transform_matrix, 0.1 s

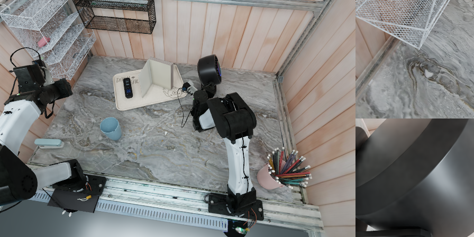R 509 -176 100, 96 -27 -6, 0 -23 97, 24. L 322 445 196, 72 33 -61, 45 -89 5, 65. Camera -109 -102 760, 53 7 -85, 14 -99 0
right matrix: 0.275 -0.001 0.961 0.509 0.936 -0.230 -0.268 -0.176 0.221 0.973 -0.062 0.100; gripper: 0.024
left matrix: 0.527 0.451 0.720 0.322 0.311 -0.891 0.331 0.445 0.791 0.049 -0.610 0.196; gripper: 0.065

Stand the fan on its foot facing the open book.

right matrix: 0.264 0.005 0.964 0.510 0.940 -0.224 -0.256 -0.174 0.215 0.975 -0.063 0.102; gripper: 0.000
left matrix: 0.527 0.452 0.719 0.322 0.312 -0.891 0.331 0.445 0.790 0.050 -0.610 0.196
